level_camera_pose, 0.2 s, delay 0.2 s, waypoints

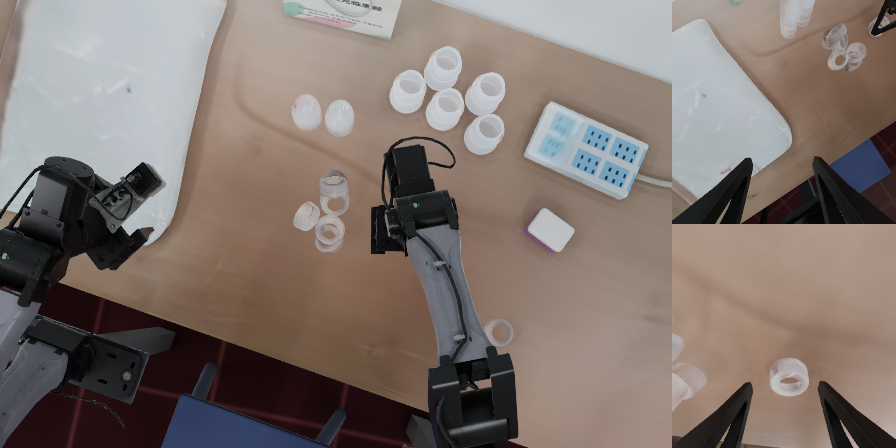R 109 1381 103, 1 100 -2, 100 -1 -3, 71. L -280 1245 122, 37 89 28, 62 -1 -78, 65. Camera 1412, 0 100 9, 100 0 0
R527845276501600498600499497071 L430811280537589528562499422065

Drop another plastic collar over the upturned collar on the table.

R528849276500600500600500497072 L430811280537589528562499422066
